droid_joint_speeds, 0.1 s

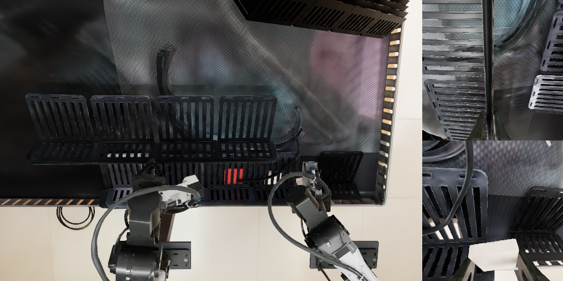R joints 39 98 81 -65 13 32, 289 -126 135, 24 -8 -97, 9 -99 11, 47. L joints -6 96 112 -73 -3 85, 397 278 317, 57 1 -83, -83 1 -57, 8. Camera 603 157 1126, -18 -1 -98, 0 -100 1

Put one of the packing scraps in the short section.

[-0.93, -0.64, -0.59, 0.14, -0.26, -0.71, 0.98, 0.00, 0.00, 0.00, 0.00, 0.00, 0.00, 1.00]
